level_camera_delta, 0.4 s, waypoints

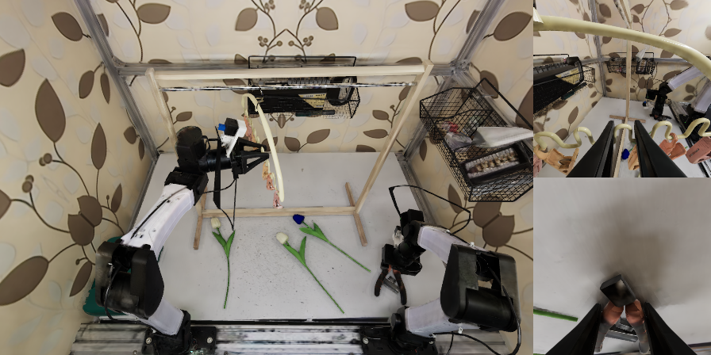R 406 878 332, 0 100 0, 95 0 -30, 54. L -15 506 502, 97 1 22, 22 -3 -97, 28. Camera 892, -1 77 64, 100 1 0

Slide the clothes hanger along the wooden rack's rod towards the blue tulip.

R494489494498502501477 L500492500500500500488
